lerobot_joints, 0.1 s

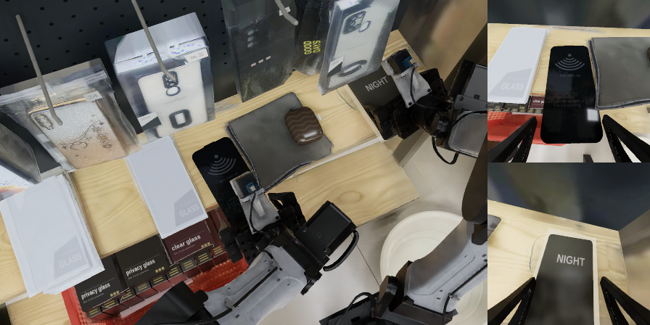R joints -44 103 42 10 -34 -46, 345 -441 28, 77 4 -64, 17 -97 15, 94. L joints -71 122 72 -26 -46 -70, 252 -106 11, 73 8 -67, 10 -100 -1, 93. Camera 51 -4 801, 34 -15 -93, -41 -91 0
{"right_j1.pos": -44.0, "right_j2.pos": 103.2, "right_j3.pos": 42.1, "right_j4.pos": 10.4, "right_j5.pos": -34.0, "right_j6.pos": -45.9, "right_grip.pos": 99, "left_j1.pos": -70.5, "left_j2.pos": 121.8, "left_j3.pos": 71.7, "left_j4.pos": -25.6, "left_j5.pos": -45.6, "left_j6.pos": -70.1, "left_grip.pos": 99}

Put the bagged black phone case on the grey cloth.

{"right_j1.pos": -43.7, "right_j2.pos": 104.7, "right_j3.pos": 42.8, "right_j4.pos": 9.8, "right_j5.pos": -34.0, "right_j6.pos": -46.1, "right_grip.pos": 100, "left_j1.pos": -70.6, "left_j2.pos": 122.8, "left_j3.pos": 71.9, "left_j4.pos": -24.9, "left_j5.pos": -45.8, "left_j6.pos": -70.2, "left_grip.pos": 100}
